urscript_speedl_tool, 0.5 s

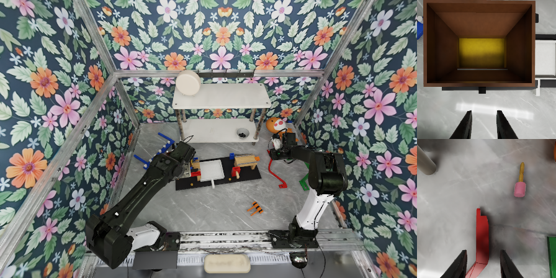R 402 872 584, -9 86 51, 99 0 17, 37. L -130 705 377, -6 90 43, 99 -1 14, 29. Camera 908, 0 78 63, 100 0 0

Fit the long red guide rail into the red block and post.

speedl(in_tool([-0.011, -0.003, 0.023, 0.02, -0.04, -0.01]), a=5) # right
rq_move(153) # right
speedl(in_tool([0.000, 0.000, 0.000, 0.00, 0.00, 0.00]), a=5) # left
rq_move(174) # left
